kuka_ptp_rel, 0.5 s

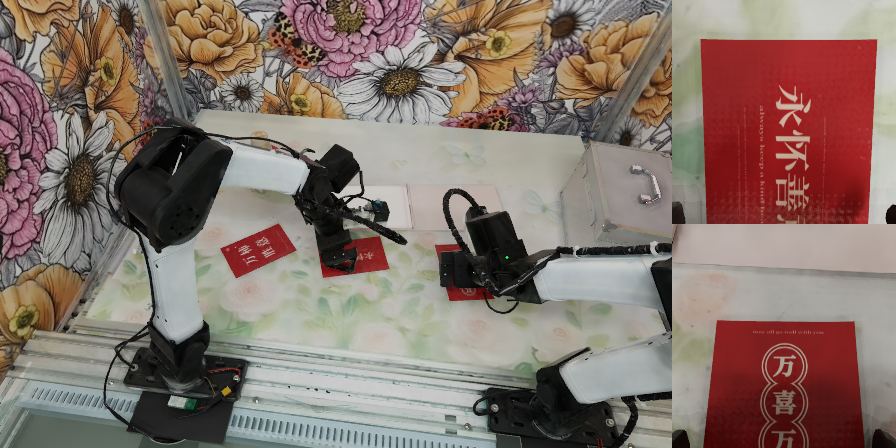R joints 32 75 23 0 13 17, 273 -188 27, 63 11 -77, 17 -99 -1, 95. L joints -34 103 63 -34 13 38, 285 60 33, 10 -33 -94, -96 -27 0, 94. Camera -246 20 723, 65 7 -76, 11 -99 0

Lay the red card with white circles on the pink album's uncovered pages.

R: PTP_REL {A1 0.24, A2 1.19, A3 -0.76, A4 2.02, A5 0.41, A6 0.61}
R: GRIP(95.3)
L: PTP_REL {A1 -0.02, A2 0.19, A3 -1.44, A4 2.23, A5 0.00, A6 0.00}
L: GRIP(95.4)
